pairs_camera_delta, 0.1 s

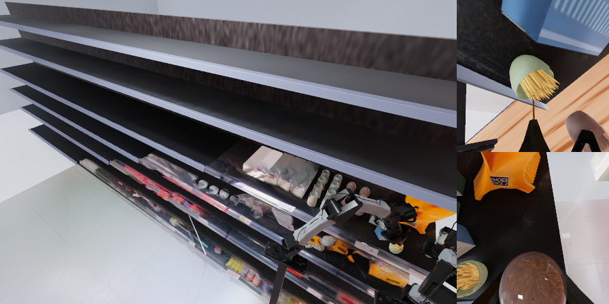R 934 449 1048, 43 26 86, 79 36 -50, 52. L 822 442 1104, 49 80 35, 85 -53 3, 0. Camera 1094, 0 -81 -59

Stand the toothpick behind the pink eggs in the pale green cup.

R: position x=+0 y=+0 z=+0 rotation rx=+0.0 ry=+0.1 rz=+0.0 grip=-10 | L: position x=-2 y=+12 z=+7 rotation rx=-0.3 ry=-1.1 rz=+1.5 grip=-1
